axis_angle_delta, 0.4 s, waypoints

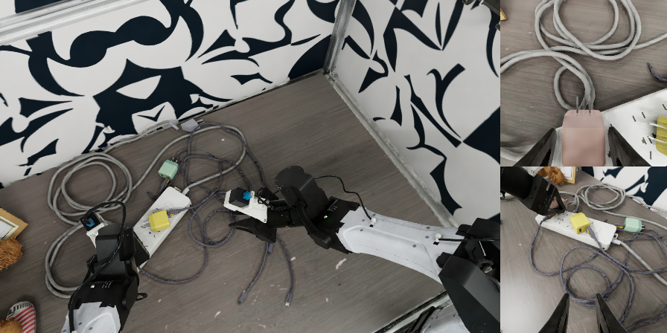R 391 -77 100, 46 72 -52, 84 -55 -2, 29. L 466 185 53, 65 13 -75, 19 -98 -1, 59. Camera 164 -9 776, 43 -20 -88, -45 -89 -1

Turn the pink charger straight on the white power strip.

right position: 0.0 0.0 0.0; rotation: 0.75 -0.21 0.63 0.1; gripper: 3.0
left rotation: 0.38 0.73 -0.57 0.2; gripper: 0.0
